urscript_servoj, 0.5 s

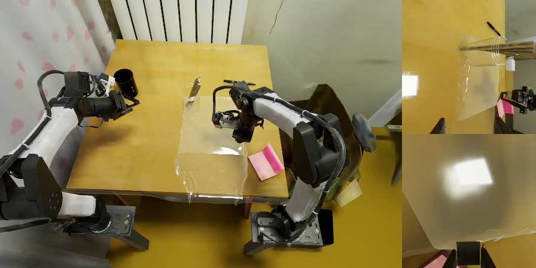R joints 26 104 75 -57 -1 -48, 308 -156 63, 6 6 -100, 96 -27 4, 22. L joints 5 78 57 -31 43 -27, 346 226 187, 52 -64 -57, 3 -65 76, 43. Camera -147 -31 841, 51 2 -86, 5 -100 0
servoj([0.4499, 1.8128, 1.3068, -0.9944, -0.0231, -0.8422]) # right
rq_move(195) # right
servoj([0.0888, 1.3590, 0.9958, -0.5416, 0.7547, -0.4652]) # left
rq_move(136) # left

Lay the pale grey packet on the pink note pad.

servoj([0.4476, 1.5910, 1.0543, -1.0547, 0.0957, -1.2810]) # right
rq_move(205) # right
rq_move(134) # left
